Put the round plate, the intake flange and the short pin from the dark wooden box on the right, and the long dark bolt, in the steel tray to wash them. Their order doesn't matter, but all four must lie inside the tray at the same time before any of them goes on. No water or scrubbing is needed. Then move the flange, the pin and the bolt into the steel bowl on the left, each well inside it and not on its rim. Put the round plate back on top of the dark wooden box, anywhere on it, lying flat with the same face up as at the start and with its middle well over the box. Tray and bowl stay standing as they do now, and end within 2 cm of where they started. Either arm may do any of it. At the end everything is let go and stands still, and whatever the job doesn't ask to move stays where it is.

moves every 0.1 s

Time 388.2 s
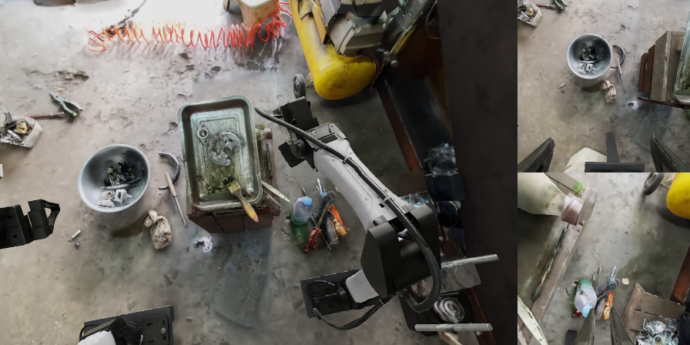C571 R531683330500593536585481549012 L395632275490587547598502518092

R542523483493502497500
R542523483492502497500
R541523482492502496500
R541524482493502497500
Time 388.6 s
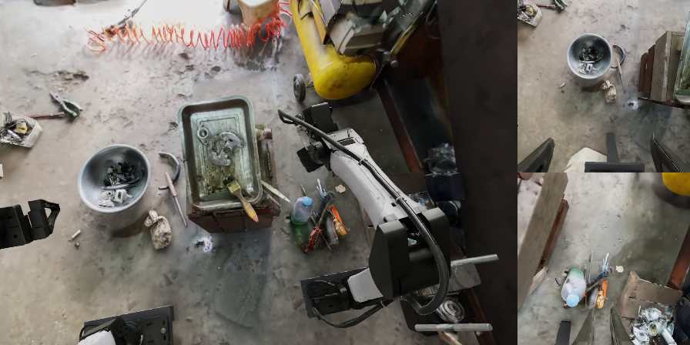C571 R544689327506595531587480545012 L395632275490587547598502518092

R541525482493501497500
R541525481492501497500
R540525481492501497500
R539526481492501497500
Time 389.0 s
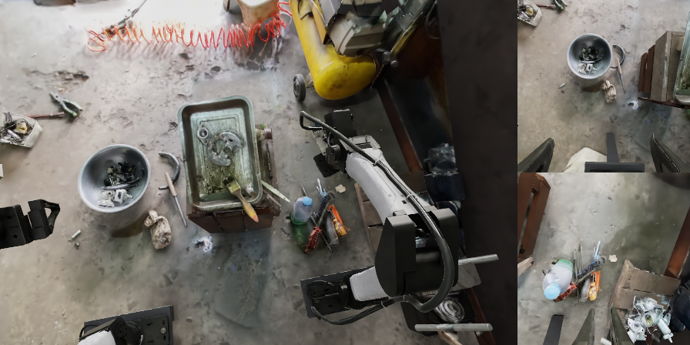C571 R556694325510596527588479542012 L395632275490587547598502518092

R539527480492502496500
R540528479492502496500
R541531478491502496500
R541533478490502496500
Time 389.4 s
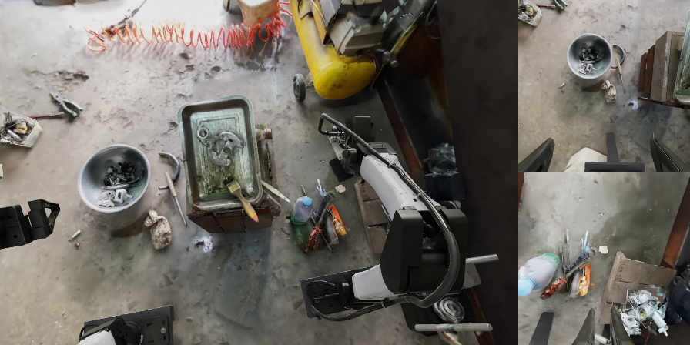C571 R570699322515596525589476538012 L395632275490587547598502518092

R540536477489502496500
R539539475488501496500
R538540474488501496500
R538540474488501497500
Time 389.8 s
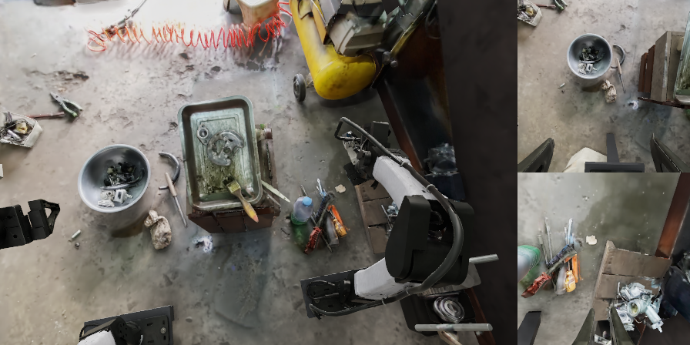C571 R583706320520596521590473535012 L395632275490587547598502518092

R537540473488501497500
R536541472488501497500
R534541471488501498500
R533542471488501498500
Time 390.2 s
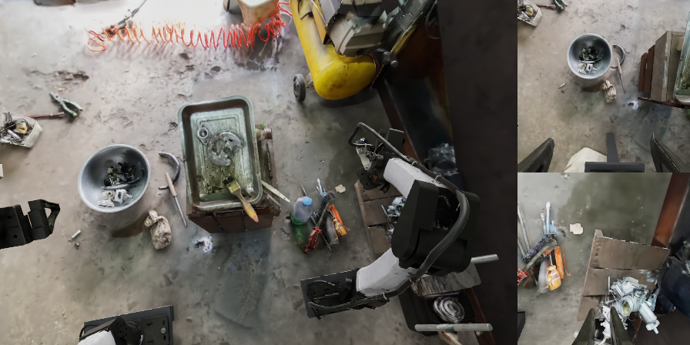C571 R594713318525595517590471533012 L395632275490587547598502518092

R532542471488501499500
R530543471489501499500
R529544471489501500500
R527545471489501500500
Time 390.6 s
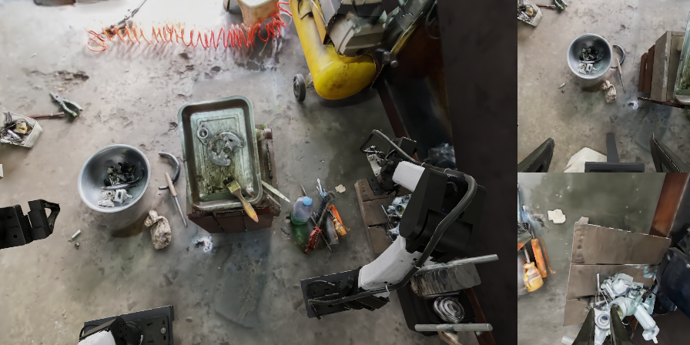C571 R607724315529595512590469530012 L395632275490587547598502518092

R526546471489501500500
R524546475490500500500
R522543478491500500500
R514533483493500501500
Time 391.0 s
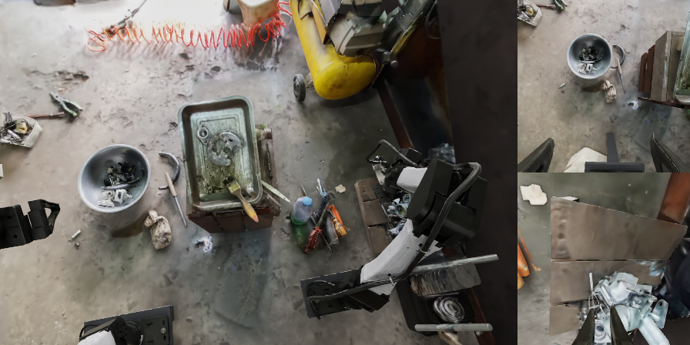C571 R615735310531595506590469530012 L395632275490587547598502518092

R510530485494500501500
R507529487495499502500
R506531486495500502500
R503529483494500503500
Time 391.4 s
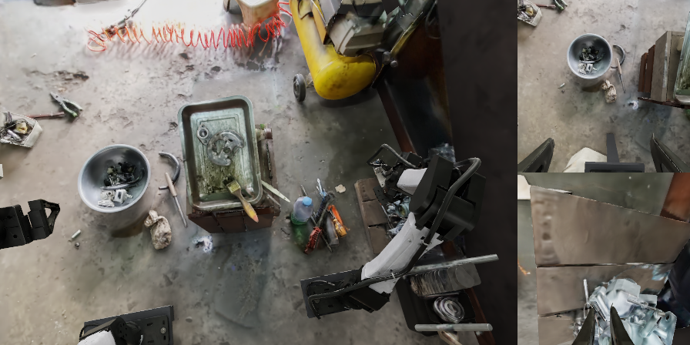C571 R618741310532595505590468530012 L395632275490587547598502518092

R501524485494500502500
R500521486495500502500
R499521487496500502500
R498522486496500503500
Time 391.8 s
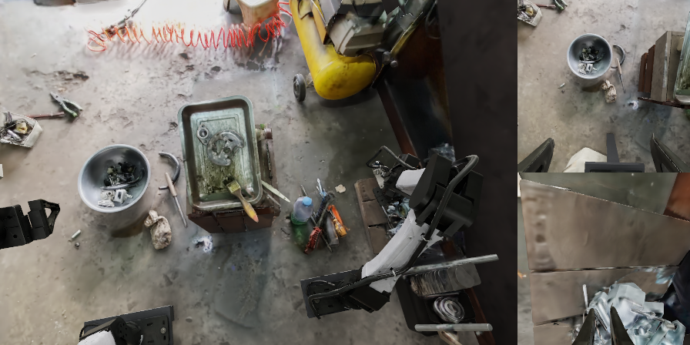C571 R619744310533594505589467531012 L395632275490587547598502518092

R498522485495500503500
R498522486495500503500
R498521486496500503500
R498518486496500503500
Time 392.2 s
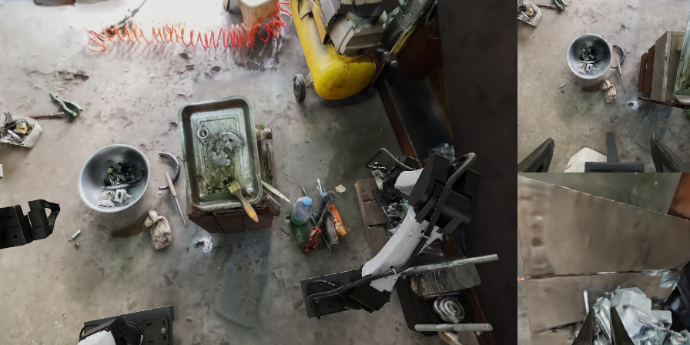C571 R619747310533594505589467531012 L395632275490587547598502518092

R497515485495500503500
R497514485495500503500
R496514486495500503500
R496514485495500503500
R496514485495500503500
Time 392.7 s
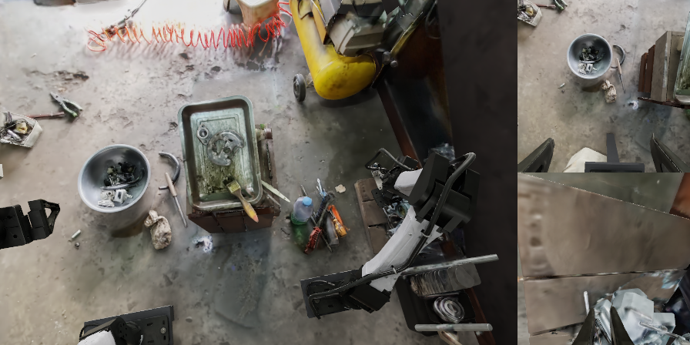C571 R619749309532595504590468531012 L395632275490587547598502518092

R497511487496500503500
R497507491498500502500
R497503494
R497502496
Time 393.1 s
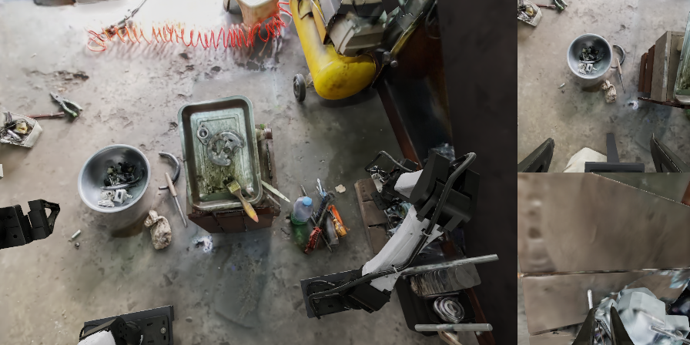C571 R620750307531595502590470532012 L395632275490587547598502518092

R496502496
R497502496
R497502497
hold
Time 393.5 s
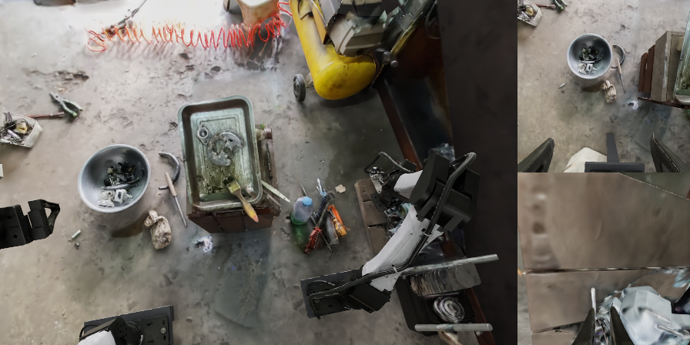C571 R619751306531595501590471532012 L395632275490587547598502518092

hold
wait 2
R500504500
R501506499
R500507497
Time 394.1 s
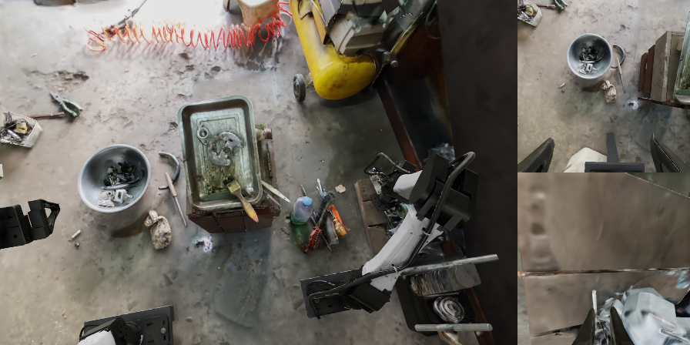C571 R619752306531595501590470532012 L395632275490587547598502518092

R501506498
R501507498
R500506499
R500505499
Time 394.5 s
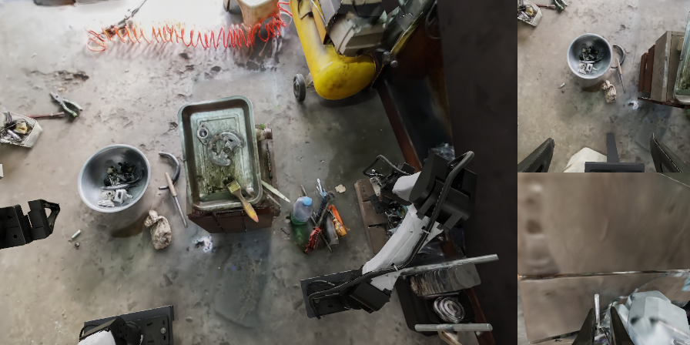C571 R619754305531595501590470532012 L395632275490587547598502518092

R501504500
R501503500
R501502500
hold
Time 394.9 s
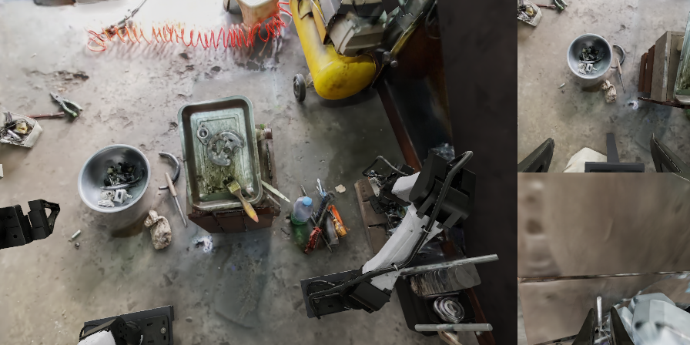C571 R619755305530595501590471532012 L395632275490587547598502518092

hold
hold
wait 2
R501502500
R502504499
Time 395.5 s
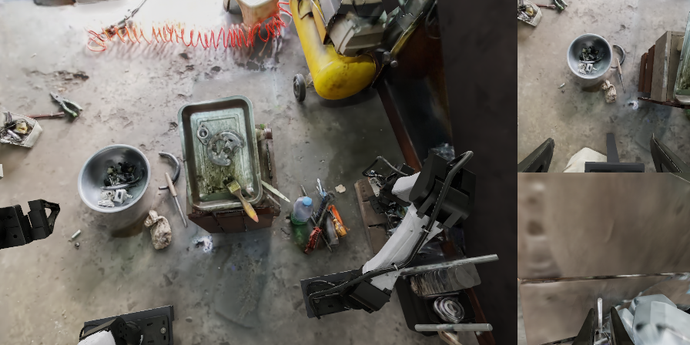C571 R619756305530595502590471532012 L395632275490587547598502518092

R502505498
R502505498
R502504498
R502503499
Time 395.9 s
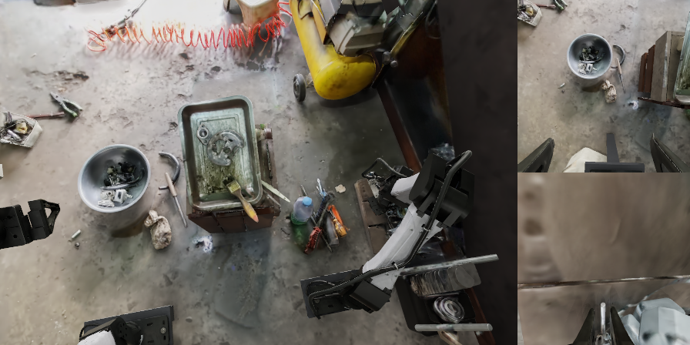C571 R619758304530596502590471532012 L395632275490587547598502518092

R502502499
R502501500
R502500500
R502500500
R502500500
R502500500
R502500500
R502500500
R502500500
R502500500
R503501500
R503502501
R503502501
R503502501
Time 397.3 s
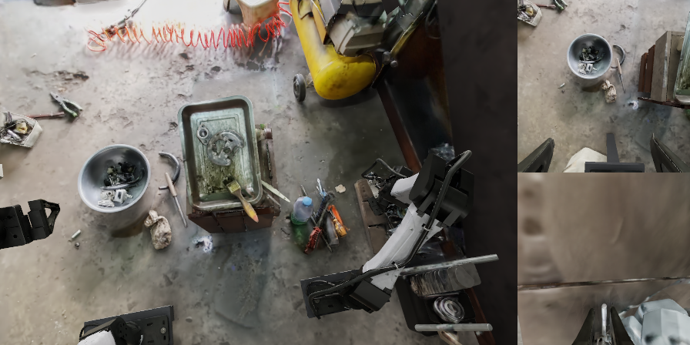C571 R619758304529596502590472532012 L395632275490587547598502518092

R503502501500500499488
R503502501499500499488
R502501500
R502501500
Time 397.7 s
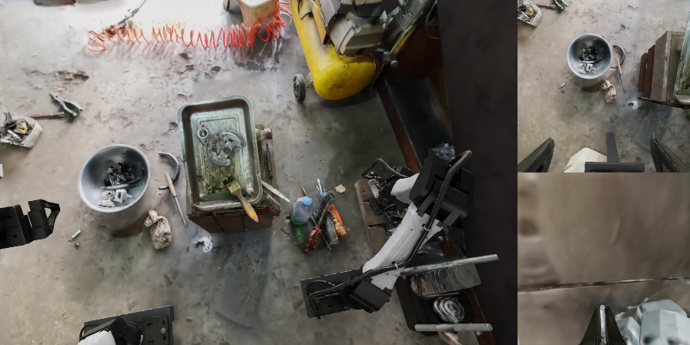C571 R619758304530595502590471532004 L395632275490587547598502518092

R502501501
R502501500
R502501500
R502501500
R502501500
R502501500
R502501500
R502501500
hold
R501499503
R500498505
R498497510
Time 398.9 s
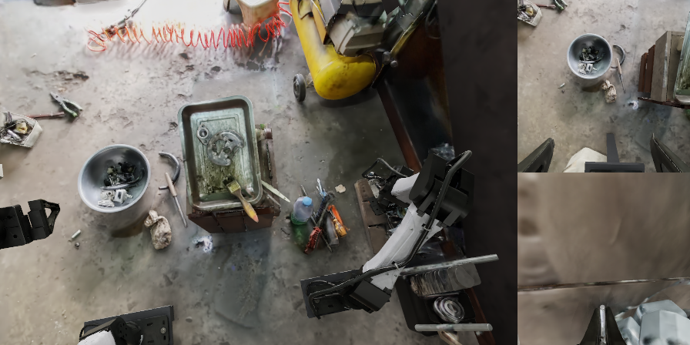C571 R619758304529596501590472533004 L395632275490587547598502518092

R497497515
R495496520
R491495524
R486491526
